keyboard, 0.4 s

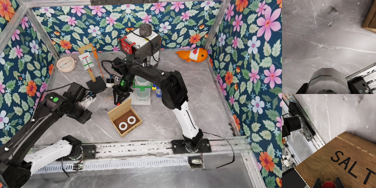R -132 718 393, -42 74 -52, 53 67 52, 16. L -291 719 322, 2 97 24, 84 12 -54, 49. Camera 875, -1 85 53, 100 1 0

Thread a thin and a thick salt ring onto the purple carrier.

R> x14 L> a39 r7 w31 i2 q9 x13
